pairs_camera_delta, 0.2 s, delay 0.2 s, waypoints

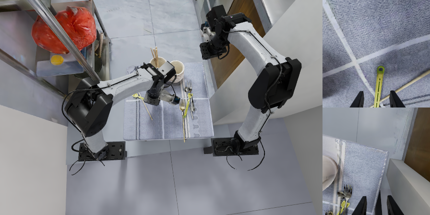R 213 -240 776, -7 12 99, 96 -27 10, 28. L -31 -38 803, 0 29 96, -32 91 -27, 34. Camera 804, 1 -30 -96

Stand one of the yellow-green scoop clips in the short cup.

R: position x=+7 y=+6 z=-3 rotation rx=-2.6 ry=+1.2 rz=-0.6 grip=+1 | L: position x=-4 y=+7 z=+9 rotation rx=-1.0 ry=-0.9 rz=+1.9 grip=-1
